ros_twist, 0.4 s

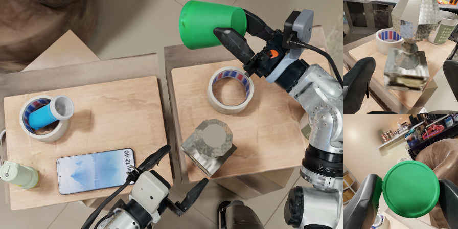R 429 -101 301, 77 63 12, 60 -64 -48, 58. L 244 -7 150, 63 -76 -18, -76 -65 6, 75. Camera 150 31 920, 24 -4 -97, -15 -99 0

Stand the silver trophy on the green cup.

right_twist: {linear: {x: 0.000, y: -0.001, z: 0.001}, angular: {x: -0.04, y: 0.00, z: -0.02}}
right_gripper: {position: 0.017}
left_twist: {linear: {x: -0.019, y: -0.011, z: -0.007}, angular: {x: 0.09, y: -0.05, z: 0.01}}
left_gripper: {position: 0.076}
